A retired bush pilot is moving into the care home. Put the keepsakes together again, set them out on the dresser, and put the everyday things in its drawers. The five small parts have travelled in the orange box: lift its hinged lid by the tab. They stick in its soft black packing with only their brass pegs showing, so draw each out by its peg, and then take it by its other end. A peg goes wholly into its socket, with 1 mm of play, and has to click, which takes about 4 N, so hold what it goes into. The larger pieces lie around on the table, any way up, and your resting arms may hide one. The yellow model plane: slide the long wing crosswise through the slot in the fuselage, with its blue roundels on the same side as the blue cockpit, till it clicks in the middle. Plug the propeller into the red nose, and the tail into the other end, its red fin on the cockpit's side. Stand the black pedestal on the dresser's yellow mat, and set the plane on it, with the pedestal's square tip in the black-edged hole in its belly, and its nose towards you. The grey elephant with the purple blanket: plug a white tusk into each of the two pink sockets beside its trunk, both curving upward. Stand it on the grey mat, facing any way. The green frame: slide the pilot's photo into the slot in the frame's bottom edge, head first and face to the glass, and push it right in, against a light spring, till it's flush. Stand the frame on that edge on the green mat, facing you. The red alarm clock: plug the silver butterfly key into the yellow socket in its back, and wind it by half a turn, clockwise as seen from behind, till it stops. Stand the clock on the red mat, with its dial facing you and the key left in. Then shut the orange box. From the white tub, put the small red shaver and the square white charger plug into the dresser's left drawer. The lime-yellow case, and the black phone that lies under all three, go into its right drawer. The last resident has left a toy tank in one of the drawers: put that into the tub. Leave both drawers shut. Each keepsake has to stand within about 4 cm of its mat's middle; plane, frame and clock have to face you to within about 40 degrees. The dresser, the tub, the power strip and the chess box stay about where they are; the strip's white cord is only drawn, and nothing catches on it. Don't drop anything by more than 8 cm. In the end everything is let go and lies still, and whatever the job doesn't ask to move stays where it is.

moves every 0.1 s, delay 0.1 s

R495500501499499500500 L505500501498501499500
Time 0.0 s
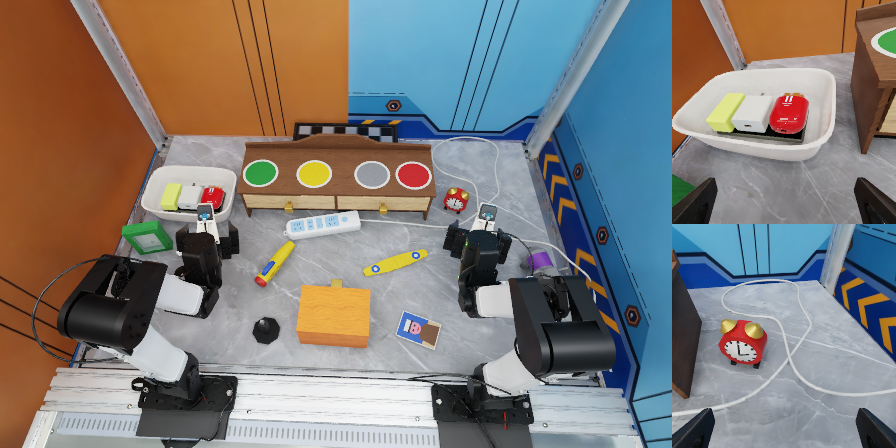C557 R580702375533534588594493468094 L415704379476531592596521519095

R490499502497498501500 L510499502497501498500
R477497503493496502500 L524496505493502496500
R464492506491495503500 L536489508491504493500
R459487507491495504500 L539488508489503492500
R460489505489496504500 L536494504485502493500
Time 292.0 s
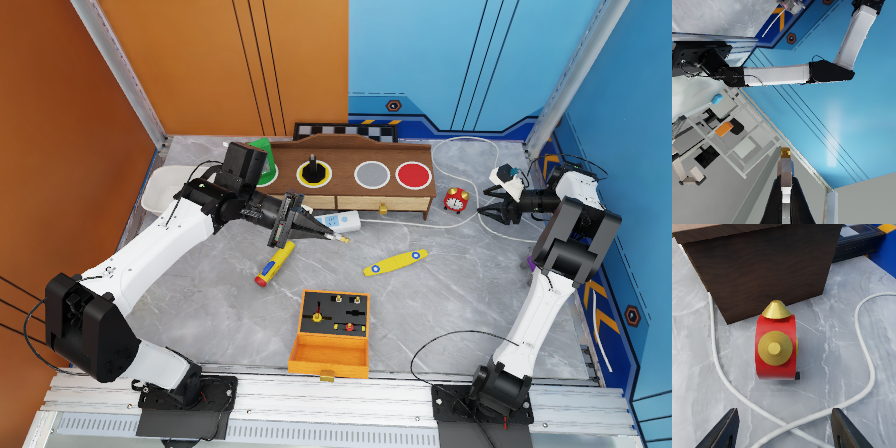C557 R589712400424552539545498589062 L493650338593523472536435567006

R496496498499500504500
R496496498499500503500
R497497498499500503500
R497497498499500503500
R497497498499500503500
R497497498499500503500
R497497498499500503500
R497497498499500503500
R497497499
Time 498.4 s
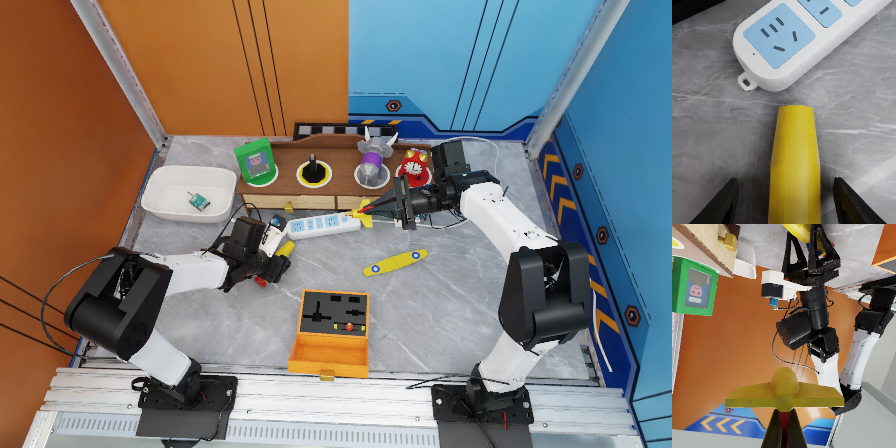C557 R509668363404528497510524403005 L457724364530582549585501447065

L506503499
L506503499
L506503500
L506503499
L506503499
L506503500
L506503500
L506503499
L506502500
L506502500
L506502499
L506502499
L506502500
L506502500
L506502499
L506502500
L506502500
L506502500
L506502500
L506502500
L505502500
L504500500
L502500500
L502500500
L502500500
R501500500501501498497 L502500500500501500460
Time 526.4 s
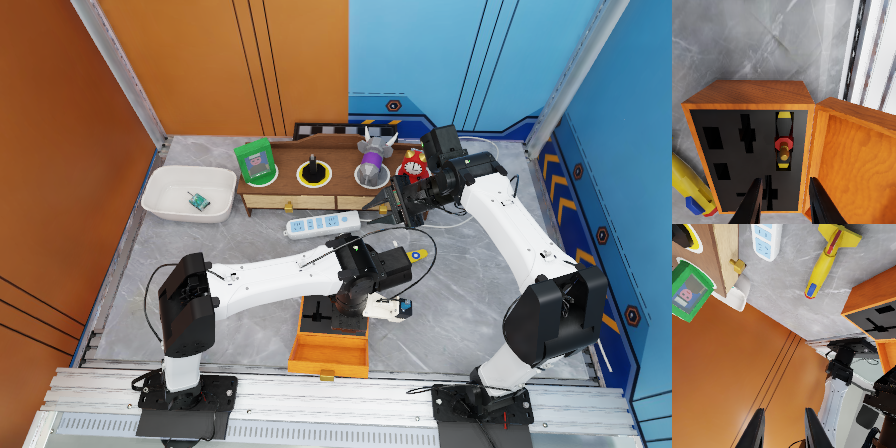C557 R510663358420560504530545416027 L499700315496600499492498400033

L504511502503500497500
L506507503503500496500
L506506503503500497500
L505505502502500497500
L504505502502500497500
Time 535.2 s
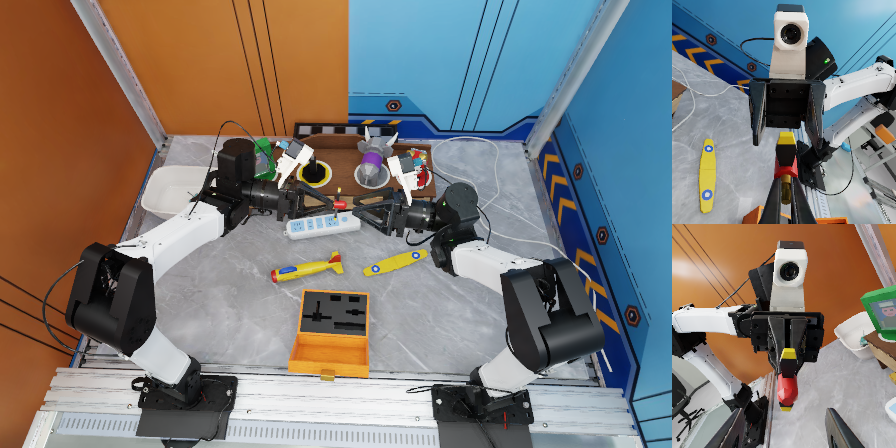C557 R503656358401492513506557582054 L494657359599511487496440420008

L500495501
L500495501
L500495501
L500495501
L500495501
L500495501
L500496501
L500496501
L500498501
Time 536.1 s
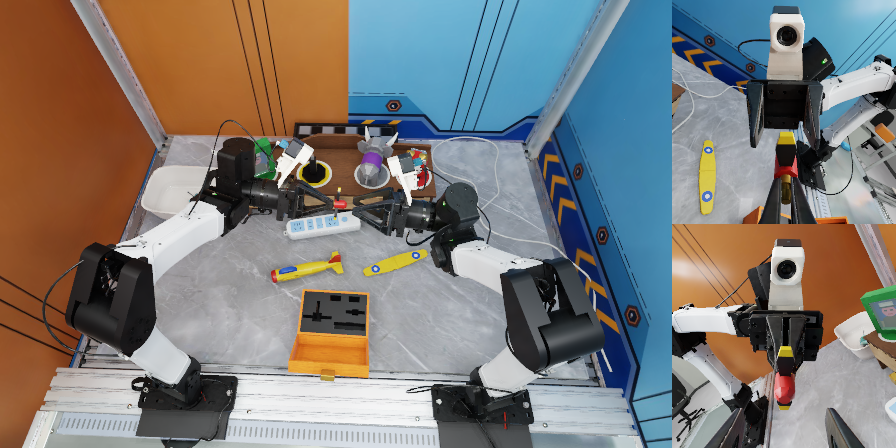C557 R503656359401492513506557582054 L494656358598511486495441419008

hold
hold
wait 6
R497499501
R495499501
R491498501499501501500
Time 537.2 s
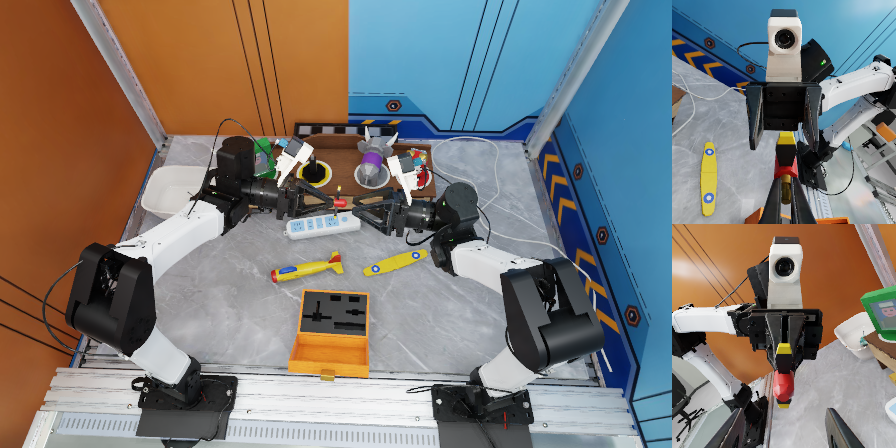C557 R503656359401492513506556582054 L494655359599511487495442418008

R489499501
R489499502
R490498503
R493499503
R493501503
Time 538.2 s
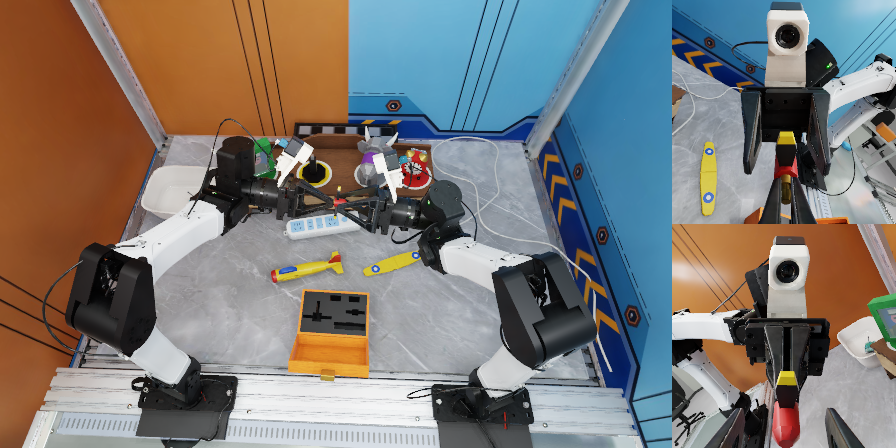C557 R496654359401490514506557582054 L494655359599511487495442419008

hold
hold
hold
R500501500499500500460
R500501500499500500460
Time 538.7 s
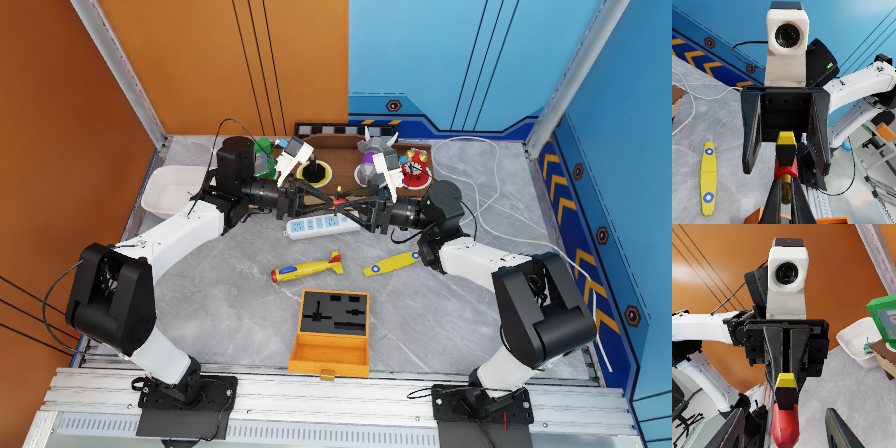C557 R496654360401490514506557582045 L494655359599511487495442419008

R500501500499500500465
R500501500499500500485
R500501500499500500486
R500501500499500500486
R500501500499500500486
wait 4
L500500500500499500522
L500500500500499500522
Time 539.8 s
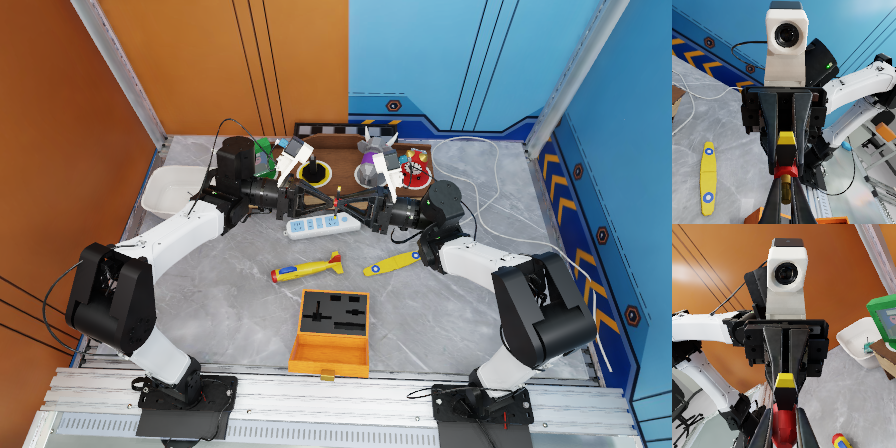C557 R496654360402490514506557582016 L494655359599511486495442419009

L500500500500500500517
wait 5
L496499500
L492499501
L482502501501499502538
L475504499502498503538
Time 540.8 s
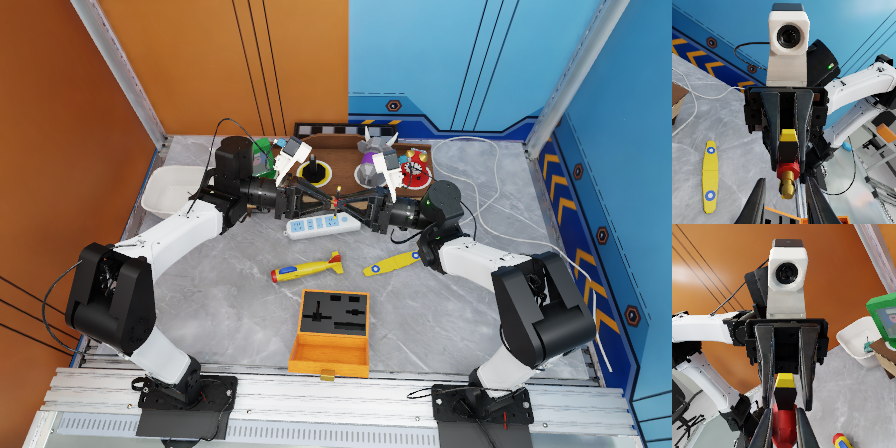C557 R496654360402490515506558582016 L493656359599511487496442419028

L478517494504497509521
L485529487506496515500
L491536482508497521500
L491541483510496525500
L489542484510498527500
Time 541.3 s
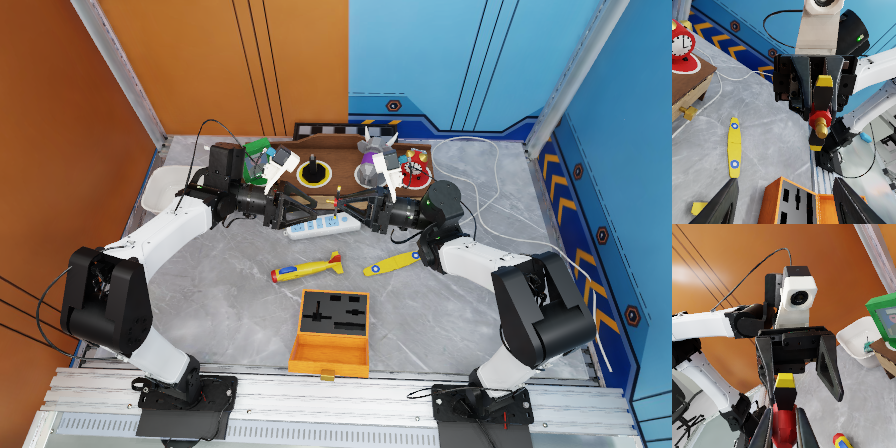C557 R496654360402490515506558582016 L485665360597525494509445417065

L488542485510500529500
L485539487510501530500
L484537489510502530500
L482537489508504530500
L481536490507504531500
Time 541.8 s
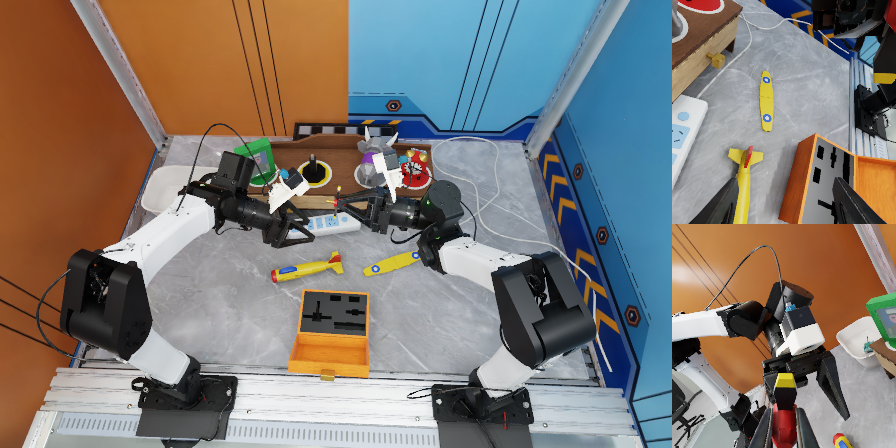C557 R496654360402490515506558582016 L481678358585552499524460412065

L480536490506505531500
L479538490505505531500
L477539491503506531500
L476537492503506532500
L476534493503506531500
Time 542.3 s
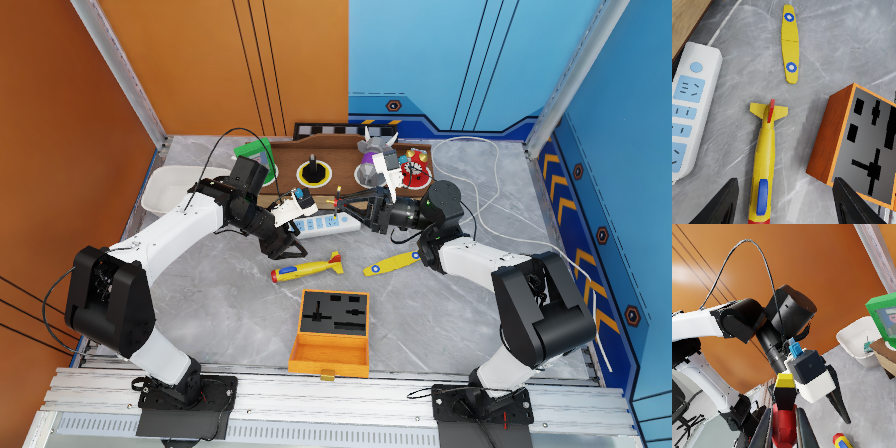C557 R496655360402490515506558582016 L474691356561580501529479407065

L476532493503507530500
L480523493501505523500
L485522495501503518500
L490519495500502513500
L493520495500502510500
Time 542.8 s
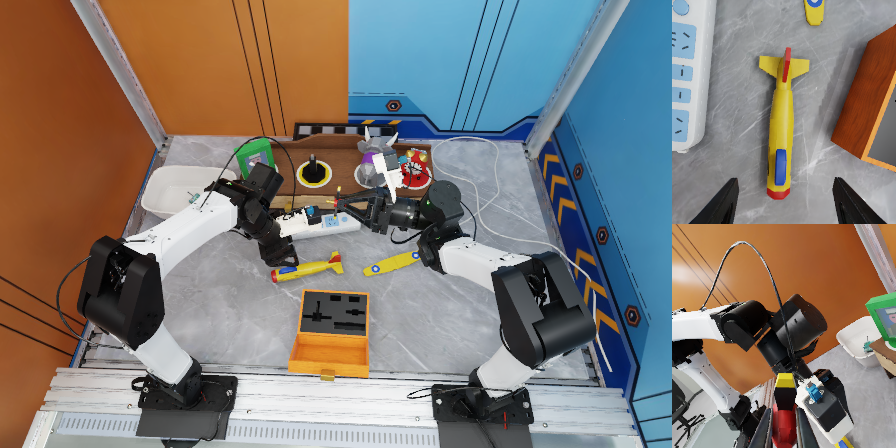C557 R496655360402490514506558582016 L469700356537593503527492404065

L495520495499502509500
L496518494499502507500
L497517493499502506500
L498516492499501504500
L499517492498501504500
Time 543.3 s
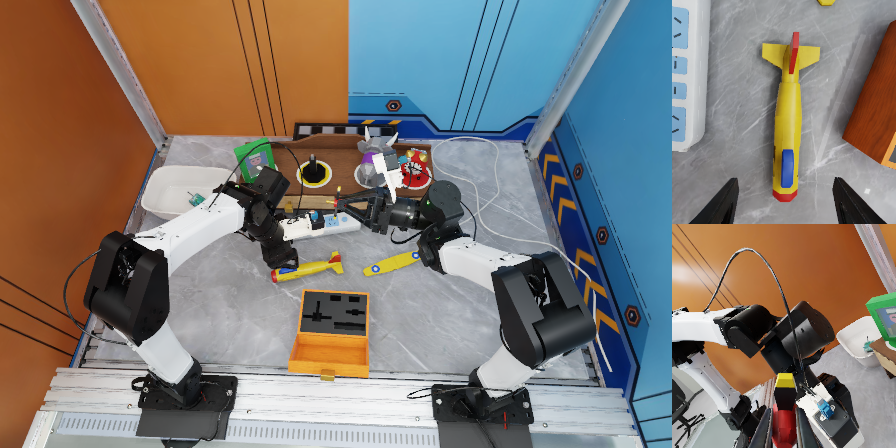C557 R496655360402490514506558582016 L468704356532595504527495404065

L500517493498501504500
L499515493498501503500
L498512492498501503500
L497510492498500503500
L498508492498500503500
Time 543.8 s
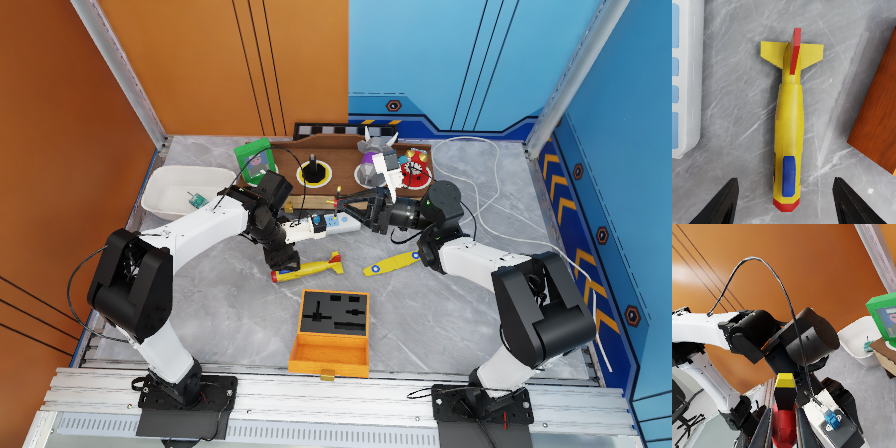C557 R496655360402490514506558582016 L469707356531595504526495404065

L497508491498500503500
L497509491497500503500
L497508490497500503500
L497508491497500503500
L497508491497500503500
L497508490497501503500
L497508491497500503500
L497508491497500503500
L497508490497500503500
L497508490497500503500
L497508490497500503500
L497508491497500503500
L497508490497500503500
L497507492498500503500
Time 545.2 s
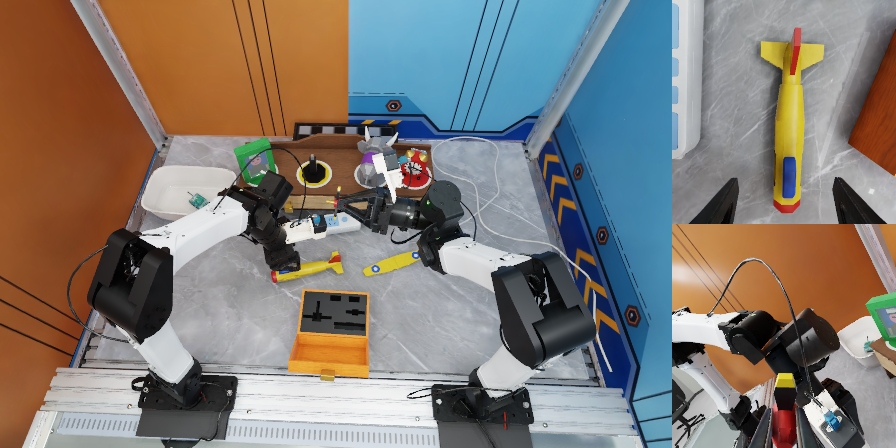C557 R496655360402490514506558582016 L469707356531595504526496403065

L497506493498500503500
L497506493498500502500
L498505493498500502500
L498505493498500502500
L498505494
L498505494
L498505494
L498505494
L498505494
L498504495
L498503496
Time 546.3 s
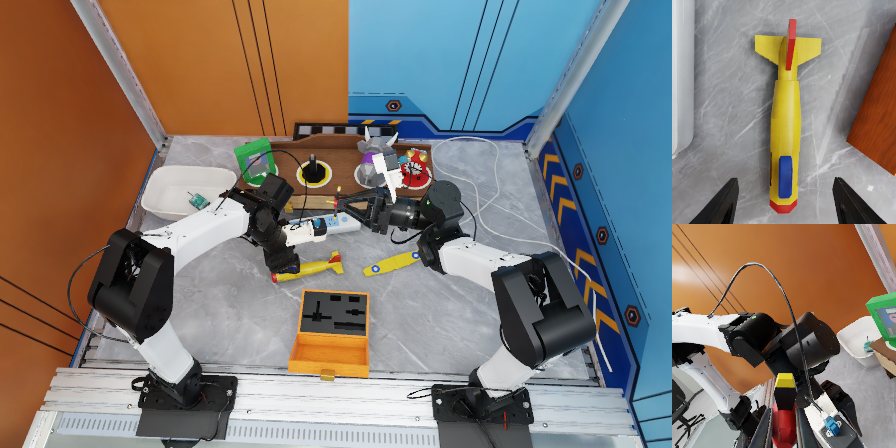C557 R496655360402490514506558582016 L469708355530595503525495403065

L499501498
L499501498
L499500498
hold
L500503499
L501505499501500501500
L504513501503501501500
L507520503505502502500
L509524505505501501500
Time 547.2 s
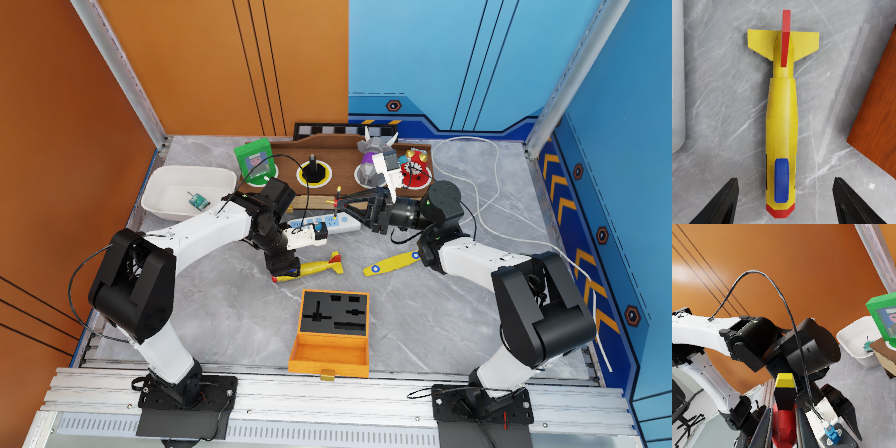C557 R496655360402490514506557582016 L469711354528596503524496403065

L509523507505500500500
L507517509504499499500
L507513509504499499500
L507510508503499499500
L506510505
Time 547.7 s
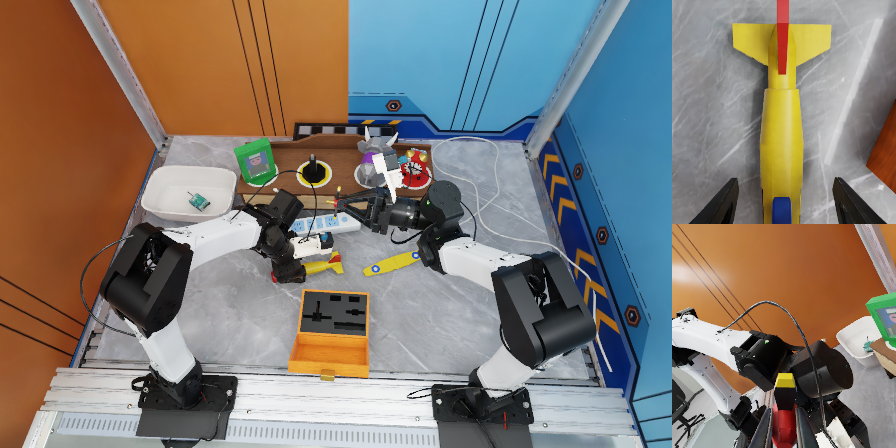C557 R496655360402490514506557582016 L471719355527596506523499403065

L504510504
L503509503
L503508503
L504509502
L504508502
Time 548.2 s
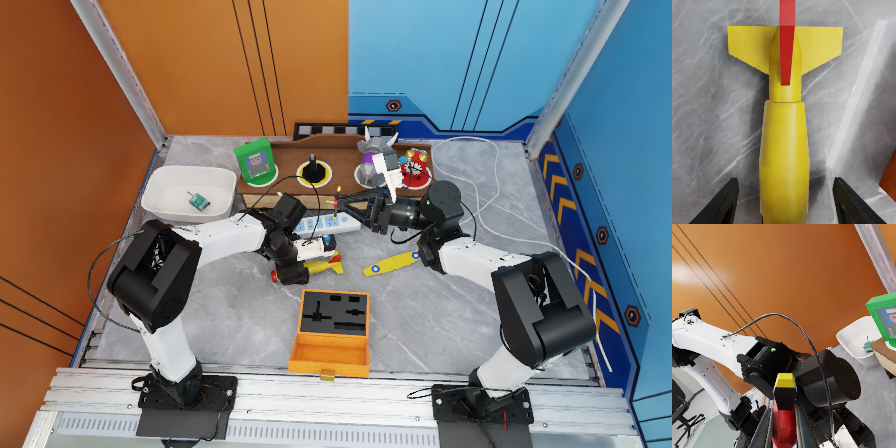C557 R496655360402490514506557582016 L473723355528596506523500403065

L502506502
L501503502
L501501502
hold
hold
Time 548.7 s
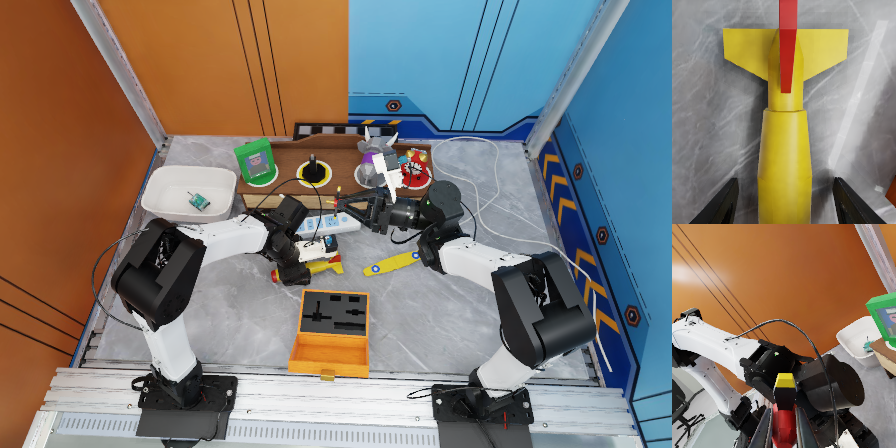C557 R496655360402490514506557582016 L474724356528596507523500403065

hold
L500501501500499500460
L500501500500499500460
L500501500500500500460
L500500500500500500470
L500500500500500500470
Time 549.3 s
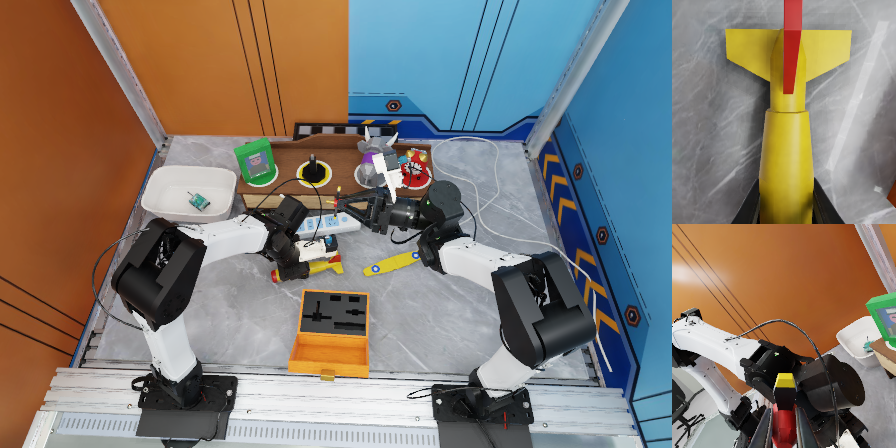C557 R496655360402490514506557582016 L474724356528596507523500403031

L500500500500500500470
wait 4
L500499500
L500497500
L500486500
L500475500
L501466503500494498490
L503458506501490496490
L506455511502483492490
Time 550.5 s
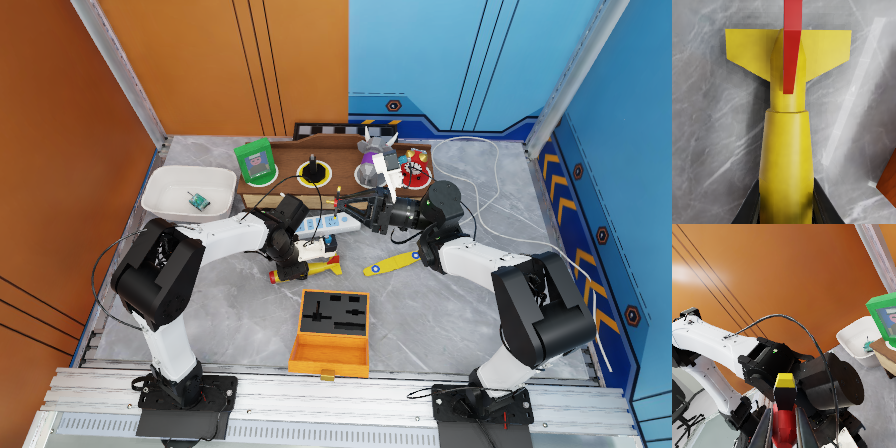C557 R496655360402490514506557582016 L473723354526597504524498403031

L507456513501478490490
L506459514500474489490
L507461514499473488490
L507459515499472487490
L507457517500471486490
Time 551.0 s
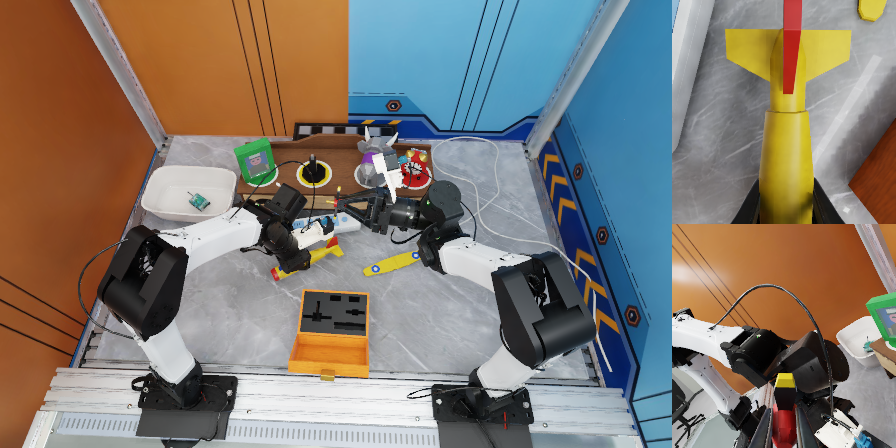C557 R496655360402490514506557582016 L474713357530595510549494413031

L507456518500471485490
L507456519500471485490
L506456520500471484490
L506456520500472484490
L505455520501472483490
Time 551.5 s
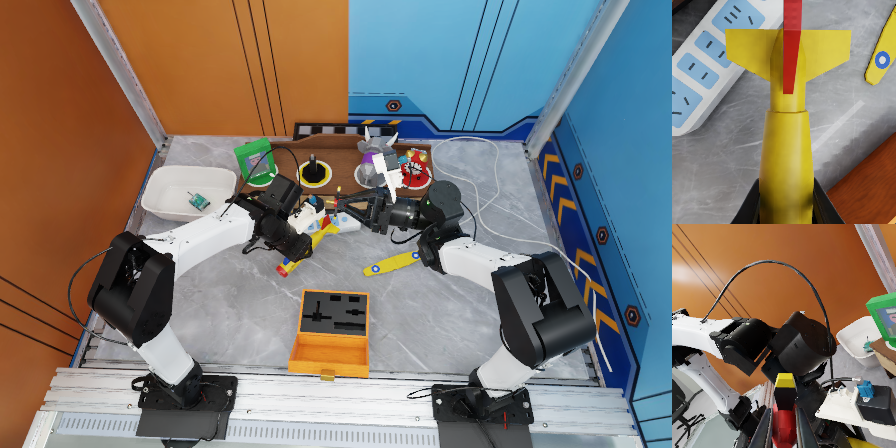C557 R496655360402490514506557582016 L476706361534592517575484435031

L506453522502472483490
L505452522502472483490
L505451524503472482490
L504451525503472482490
L502451525504472483490
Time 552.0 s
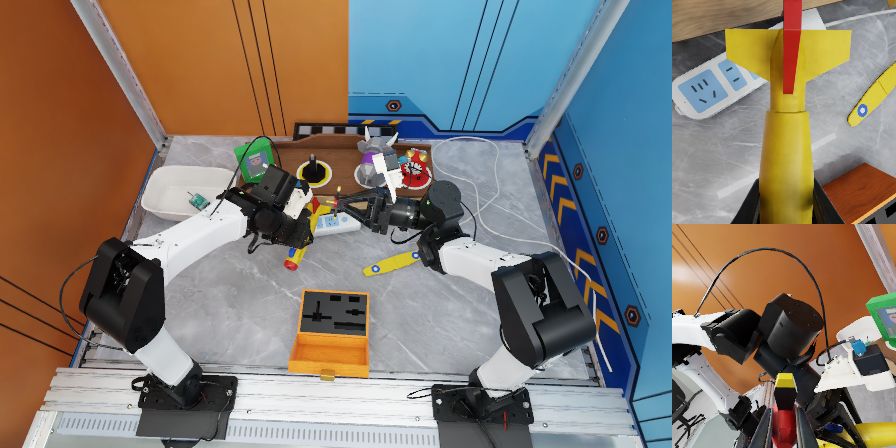C557 R496655360402490514506557582016 L477698364539589524589471464031

L502450526504471483490
L501449527505471483490
R498499500499502500490 L499449527506471482490
R497499500499503500490 L497449527506471482490
R491499500496510501490 L496449527506471482490
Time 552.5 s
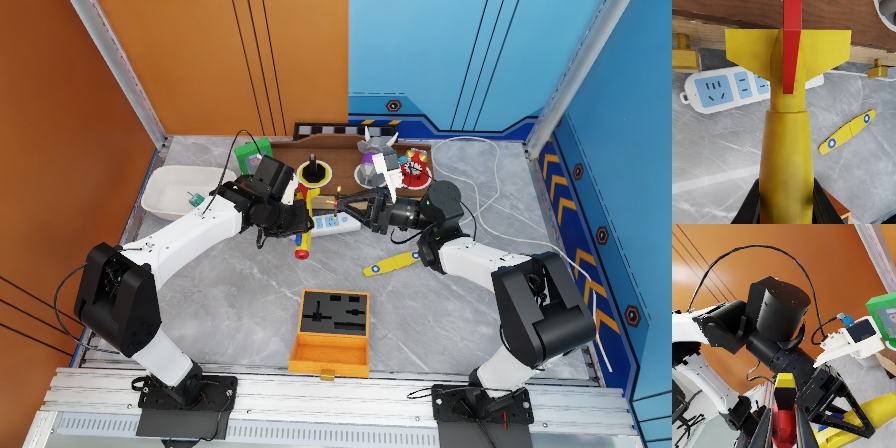C557 R496655360402490515506557582016 L478691369541585533591458496031

R485500501493516502490 L496448528506471482490
R484502502490522503490 L496448528507471482490
R486503506489527503490 L495448528507471482490
R492506510488530502490 L493449527508472482490
R497508511488532502490 L493449526508473482490
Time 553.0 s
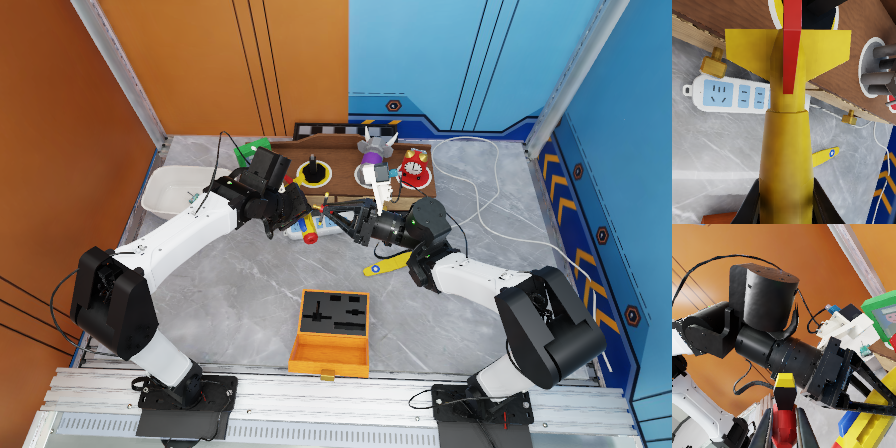C557 R489655356406489531517563576016 L477684374540581542580446527031

R502512510488533501490 L493452523509478485490
R506517509488534500490 L495455520510484488490
R511522506489534499490 L496459517510490491490
R516525503489534499490 L496462514511493493490
R520526501491532498490 L497463513511495494490
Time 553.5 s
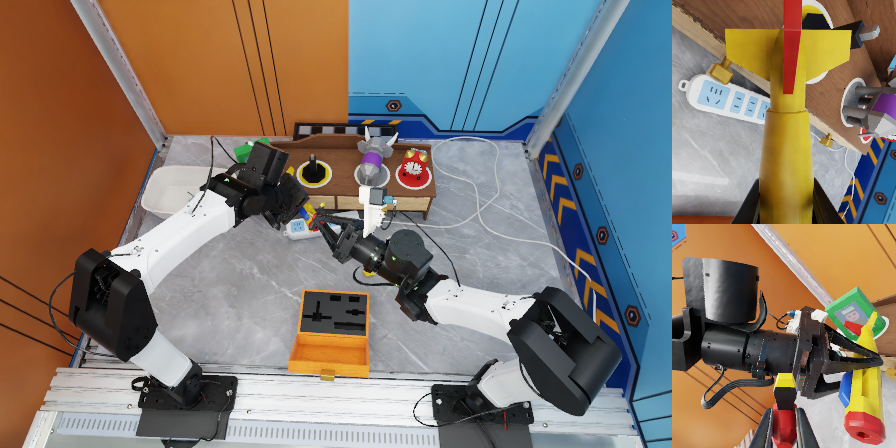C557 R486659353421494561539570559016 L476681377538579549567440543031

R521522502493529498490 L497464513511496495490
R521517503494525499490 L497464512511497495490
R518512504496520499490 L497464512511498496490
R513510507496516499490 L497464512511498496490
R508509510497513499490 L497464512511498496490
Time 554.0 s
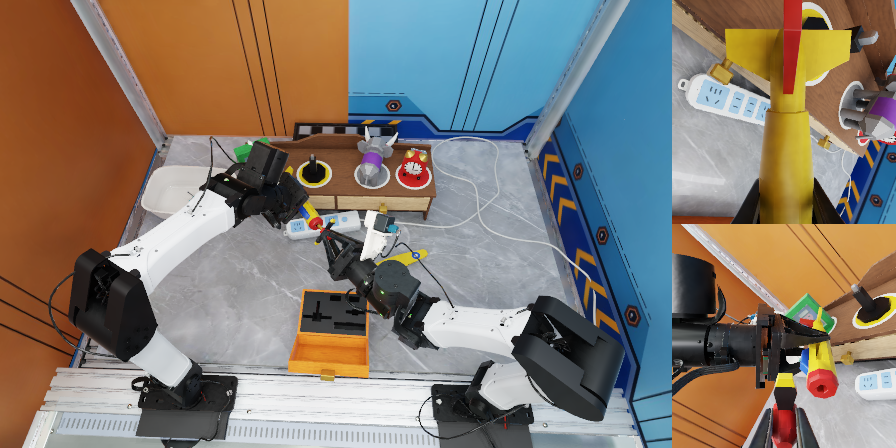C557 R490666350440500580555572542016 L476680378538578549566440545031

R504509510497511499490 L497465512511498496490
R499509511498508499490 L497466512511498496490
R495505511498505500490 L497466512511498496490
R494499512499503501490 L497466512511498496490
R494494510500502502490 L497466512511498496490
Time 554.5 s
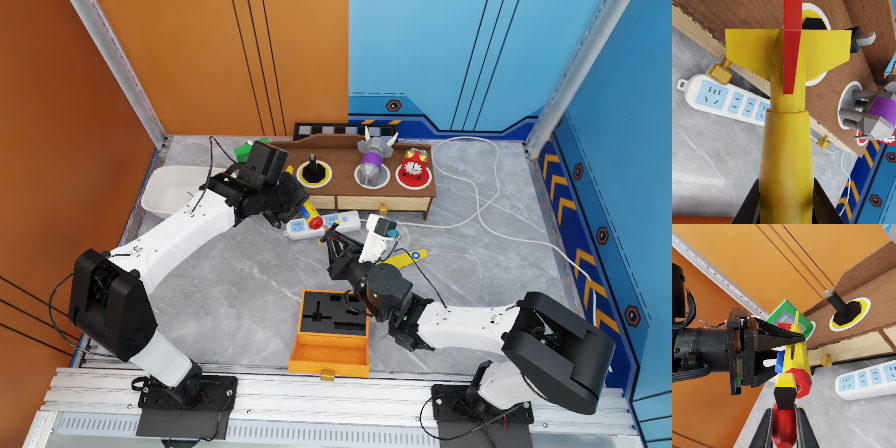C557 R491670352448504585561572534016 L476680378538578549566440545031

R495495507 L497465512511498496490
R496498505 L498468511510498496490
R497498505 L499476508508499497490
R497498505 L500487505505499499490
R497498505 L499492503503499500490
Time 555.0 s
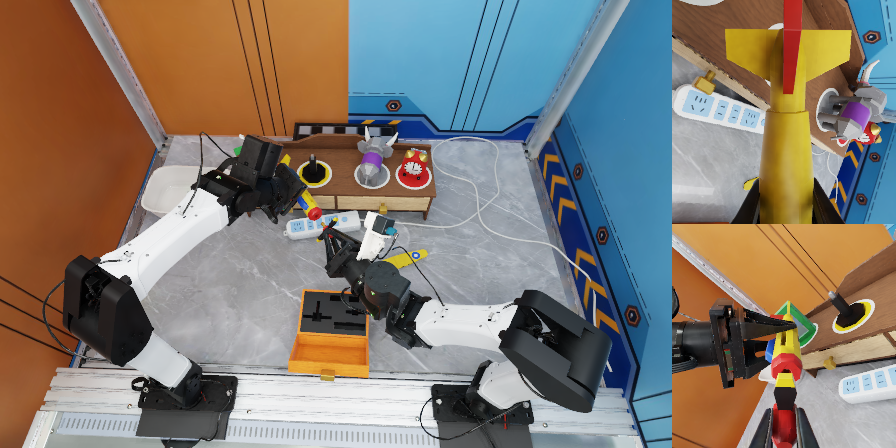C557 R491669353448503585560572534016 L476673380540573555563434541031

R497498505 L499493503
R497498505 L500493503
R497498505 L500493503
R498499504 L500493503
R499499503 L500493502
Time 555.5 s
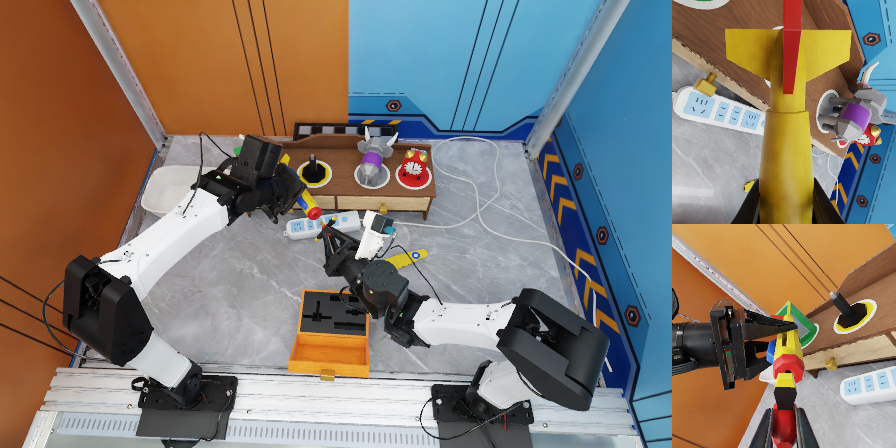C557 R490669354448503585560572534016 L476673380539573556563435541031

R500500502 L500492502
L500493502
L500493502
L500493502
L500493502
L500493502
L501493502
L501493502
L501494502
L501495502
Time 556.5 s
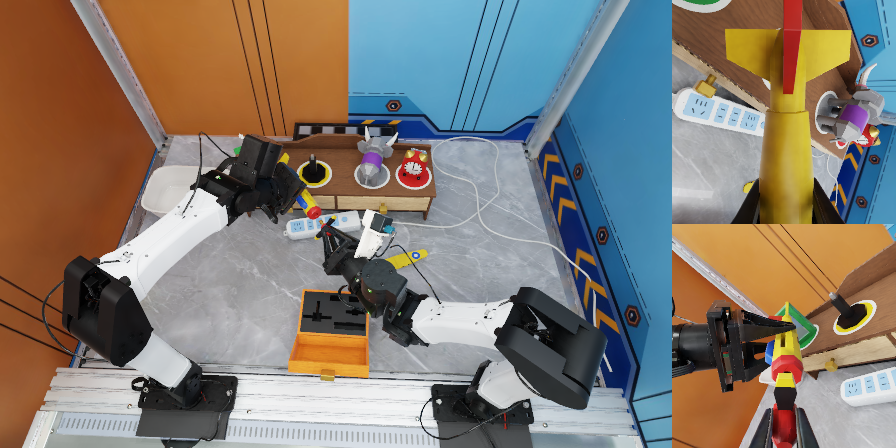C557 R490669354449503586560573533016 L475673381539573556563434541031

L501495502
L501495501
L501497501
hold
hold
hold
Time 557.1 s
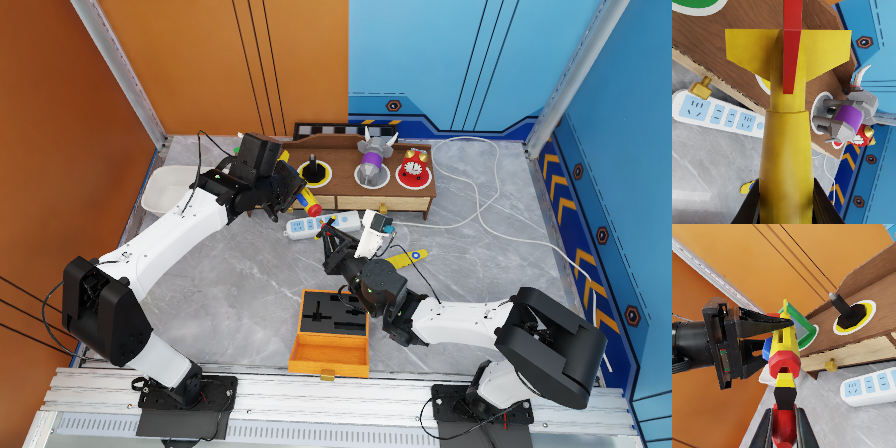C557 R490669354449503586560573533016 L476671381540572557563433540031

hold
R498499503500500501490
R495498510501499502490
R494498512501499503490
R495497508501498503490
R495496501501497502490
R496495497501497502490
R497496497501497501490
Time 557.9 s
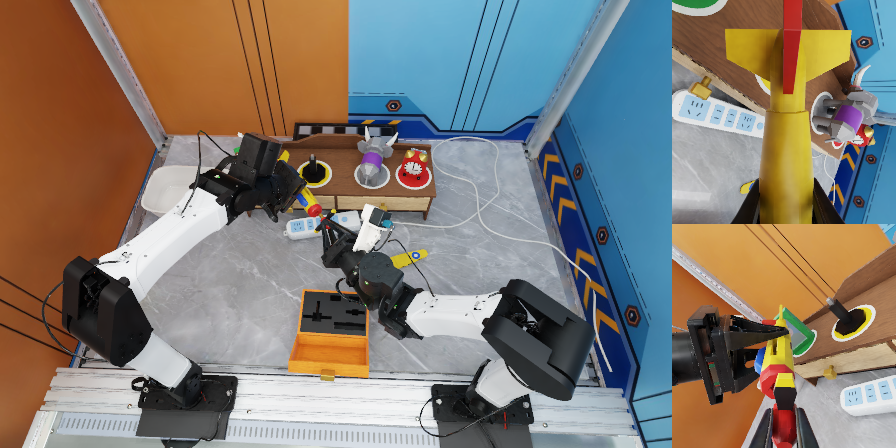C557 R489669358450502587559573533016 L476671381540572557563433540031

R497497497
R498498498
R498498498
R498498498
R498498497
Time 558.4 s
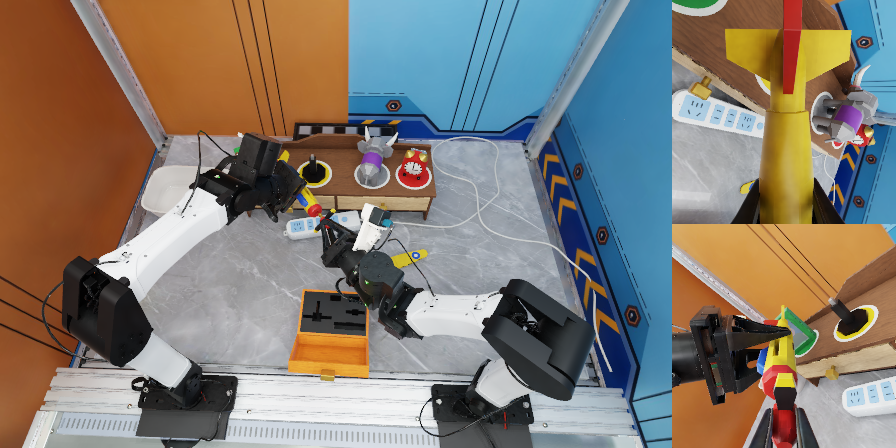C557 R489669358449502586559574533016 L476671381540572557563433540031

R498498497
R498498497
R498498497
R498498497
R498498498
R499498498
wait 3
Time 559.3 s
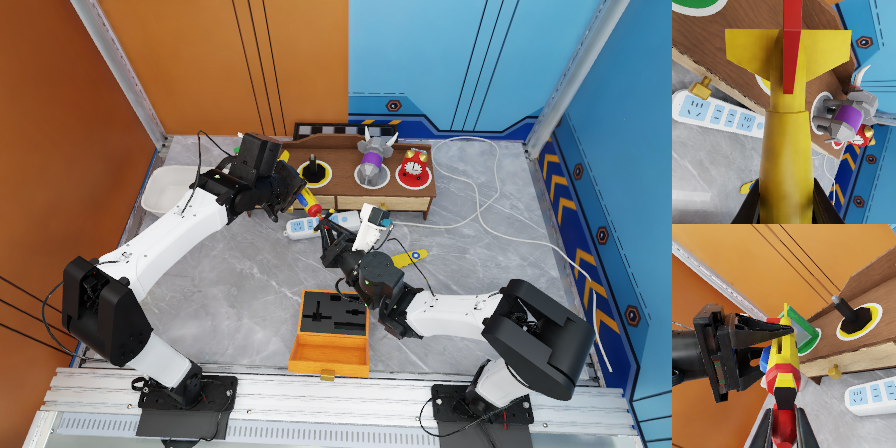C557 R488669358448501585558574534016 L476671381540572557563433540031

R500499499
R499499499
R499499500
R498499500500499500490
R498499500
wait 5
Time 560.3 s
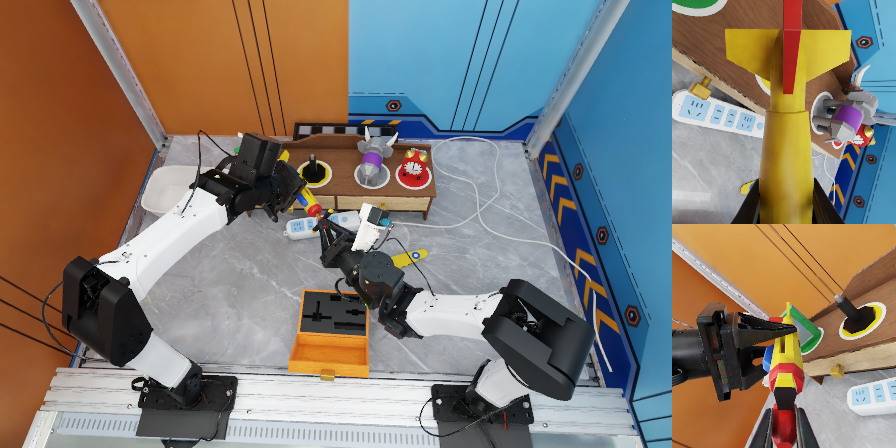C557 R488669358447501585558574535016 L476671381540572557563433540031

hold
hold
hold
R501501500
R501502499
R501502499
R501502500
R500502500
R500502500
hold
R500502500
R500502500
R500502500
R500502500
R500502500
hold
R500502500
hold
R500502500
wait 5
R500500501
R499500502
R498500503
R497499505
R496497506
R495496506 L501501498499501499490
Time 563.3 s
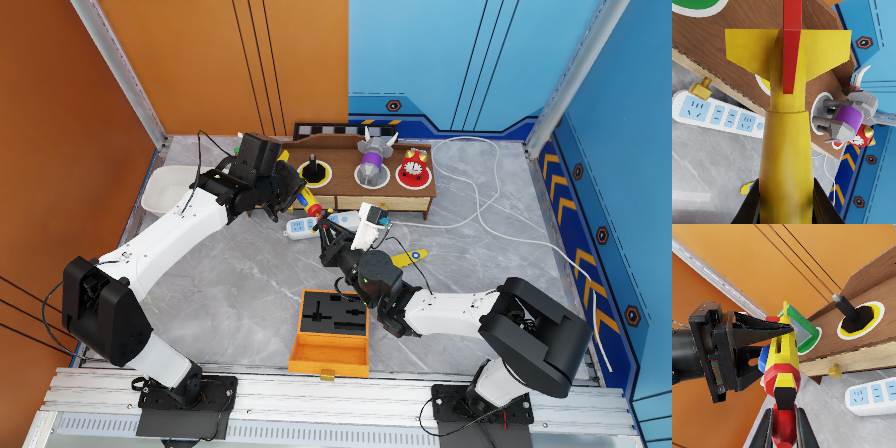C557 R488670359447502585558574534016 L475671381539572558563433540031

R495496507 L503502496498502499490
R496496506 L506503493497503498490
R497495506501500501490 L507503491497504498490
R497495506 L510504488496506498490
R497495506 L512505486495507497490
